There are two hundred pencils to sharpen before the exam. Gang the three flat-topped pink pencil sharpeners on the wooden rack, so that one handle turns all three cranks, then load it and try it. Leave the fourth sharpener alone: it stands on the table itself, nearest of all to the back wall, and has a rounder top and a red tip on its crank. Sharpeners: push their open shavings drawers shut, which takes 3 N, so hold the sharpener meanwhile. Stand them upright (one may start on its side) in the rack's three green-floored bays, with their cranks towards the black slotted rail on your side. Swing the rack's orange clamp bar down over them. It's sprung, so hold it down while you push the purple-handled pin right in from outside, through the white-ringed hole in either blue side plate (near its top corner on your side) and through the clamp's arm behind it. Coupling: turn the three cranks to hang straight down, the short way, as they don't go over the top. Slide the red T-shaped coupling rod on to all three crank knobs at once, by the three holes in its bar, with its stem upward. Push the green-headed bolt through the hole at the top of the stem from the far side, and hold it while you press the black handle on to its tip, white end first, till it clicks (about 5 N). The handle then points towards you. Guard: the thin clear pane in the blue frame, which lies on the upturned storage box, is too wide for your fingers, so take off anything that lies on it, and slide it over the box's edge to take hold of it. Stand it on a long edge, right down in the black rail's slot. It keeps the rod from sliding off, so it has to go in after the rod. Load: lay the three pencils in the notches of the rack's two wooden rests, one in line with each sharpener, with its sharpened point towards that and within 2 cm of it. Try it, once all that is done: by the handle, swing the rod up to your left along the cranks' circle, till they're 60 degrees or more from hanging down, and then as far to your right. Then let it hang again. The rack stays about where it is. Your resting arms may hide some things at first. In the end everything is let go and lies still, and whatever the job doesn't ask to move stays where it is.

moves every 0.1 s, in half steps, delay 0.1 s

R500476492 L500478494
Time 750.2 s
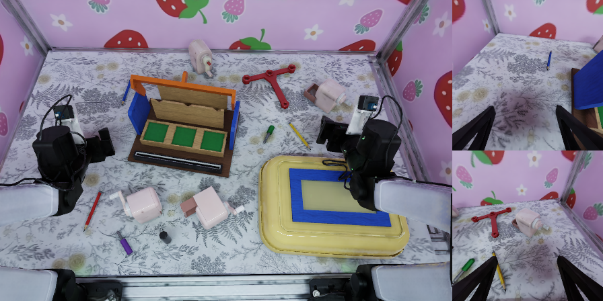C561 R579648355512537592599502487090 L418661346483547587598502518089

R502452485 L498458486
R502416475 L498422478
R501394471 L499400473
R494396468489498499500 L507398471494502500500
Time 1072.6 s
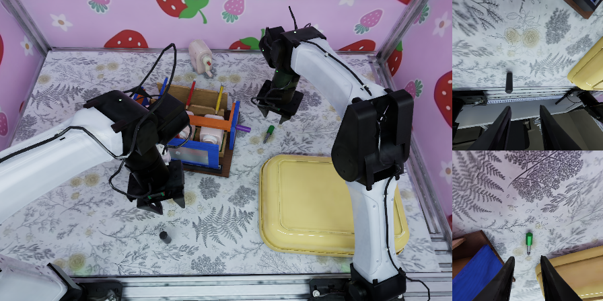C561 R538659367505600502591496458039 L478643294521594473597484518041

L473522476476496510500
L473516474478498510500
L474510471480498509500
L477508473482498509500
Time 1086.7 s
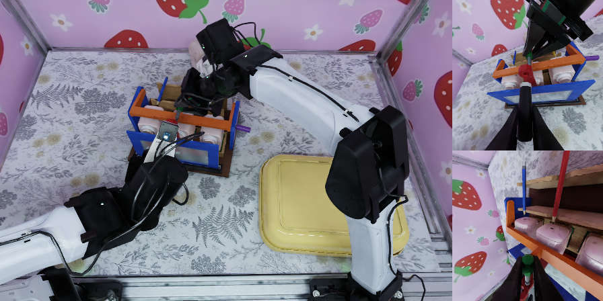C561 R478634357435574517574567490015 L472639322503545589593531481018

R492482494501496504490 L508486506503502495490
R499488502 L505488505
R507490511 L505490503
R507492511 L503490503
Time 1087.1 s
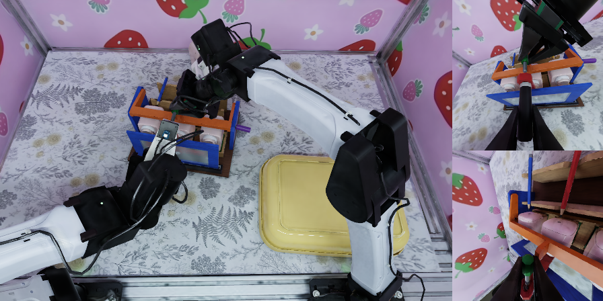C561 R476632354434574515573567491015 L473638323504545589593530480018

R507492511 L502492501
R504494507
R503498505
R504500507
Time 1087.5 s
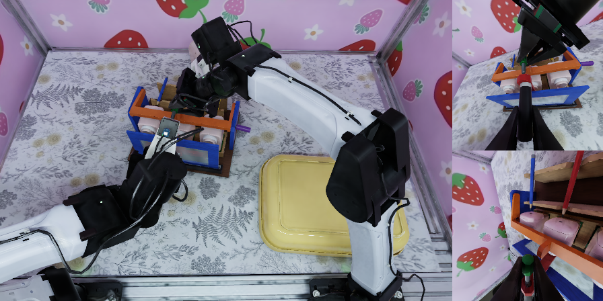C561 R476631354434573515573568492015 L473637323505544590594529480018

R504502507
R503502505
R501504504
R500506502
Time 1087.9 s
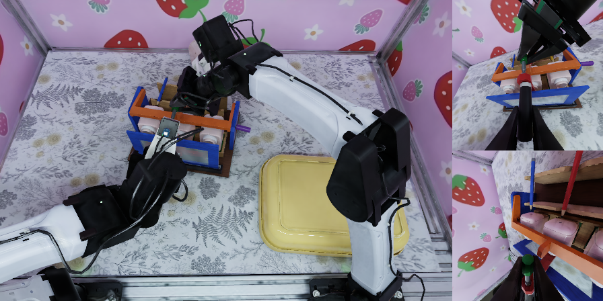C561 R476630355434573516573568491015 L473637323505544590594529480018

R500506500
R500504500
R500504500
R500506502
R500504502
R500504500
R500504500
R500504500
R500504500504502499490 L497500503
R500504500508502500490 L498502507502498500490
R500504498508502500490 L501502510504498499490
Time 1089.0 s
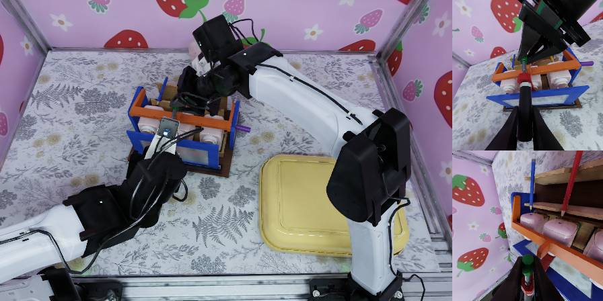C561 R476631355434573516573568492015 L473637323505544590594529480018

R501494498508502500490 L500502515506498499490
R499484496509502502490 L498504517508498500490
R498486492 L498510517507498502490
R497488488 L497516513505498503490
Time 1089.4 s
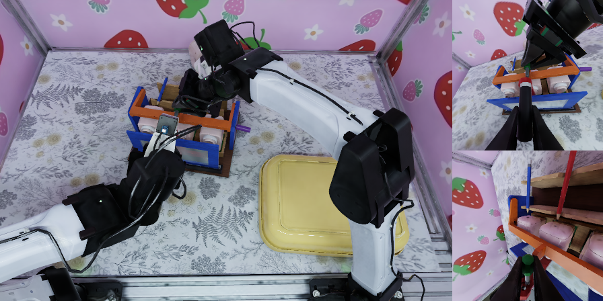C561 R477632356435573520574567492015 L474635325506541591594527482018

R494488485 L497516511
R494490483 L496516509
R493490481 L496516507
R493490479 L495516505
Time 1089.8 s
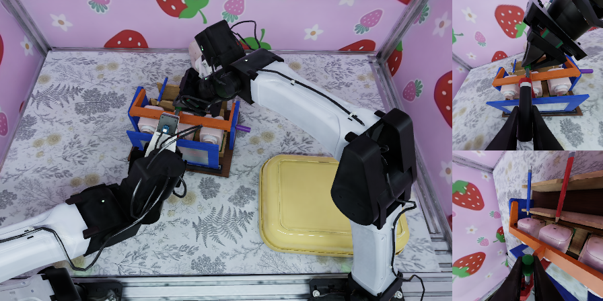C561 R478632357435573522574567493015 L474635326505539592594528482018

R495490479 L495516505
R493490479 L495516505
R493492479496496501490 L495516503
R491492480495494503490 L495514503
